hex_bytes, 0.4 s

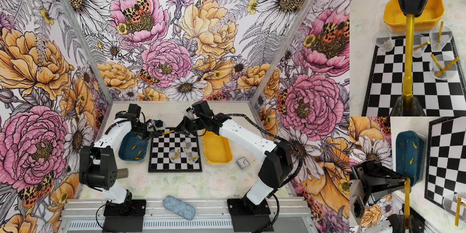R 13 639 439, -79 60 15, 61 80 1, 6. L -75 692 450, 78 62 11, 2 16 -99, 12. Camera 879, 0 77 64, 100 -1 0

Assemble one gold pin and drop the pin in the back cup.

800800800800800800FFF81B8018057FC81680CBE1
